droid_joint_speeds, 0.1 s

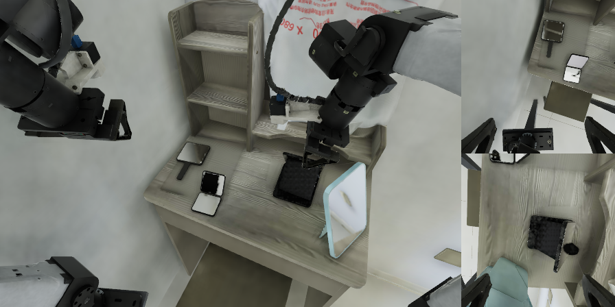R joints 29 92 92 -75 -8 -49, 285 -125 208, 15 25 -96, 97 -20 10, 93. L joints -27 65 92 -91 -13 -23, 198 251 308, 48 0 -88, -2 -100 -1, 93. Camera -87 -4 555, 70 9 -71, 8 -100 -4

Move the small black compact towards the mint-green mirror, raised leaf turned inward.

[0.54, 0.47, 0.21, 0.17, 0.18, -0.67, 0.00, 0.00, 0.00, 0.00, 0.00, 0.00, 0.00, 0.00]
